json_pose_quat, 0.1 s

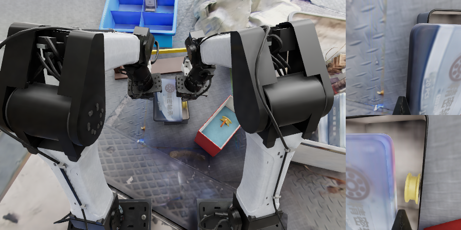R 364 -36 78, -4 28 -96, 3 -96 -28, 0. L 362 78 95, 1 -12 -99, 8 -99 12, 0. Camera 56 4 659, 39 0 -92, -1 -100 0
{"right": {"position": [0.364, -0.036, 0.078], "rotation": [0.140, -0.990, -0.017, 0.017], "gripper": 0.000}, "left": {"position": [0.362, 0.078, 0.095], "rotation": [0.058, 0.998, 0.038, 0.002], "gripper": 0.000}}

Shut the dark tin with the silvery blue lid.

{"right": {"position": [0.369, -0.038, 0.106], "rotation": [0.203, -0.978, -0.041, -0.013]}, "left": {"position": [0.368, 0.040, 0.116], "rotation": [0.068, 0.997, 0.041, 0.024]}}
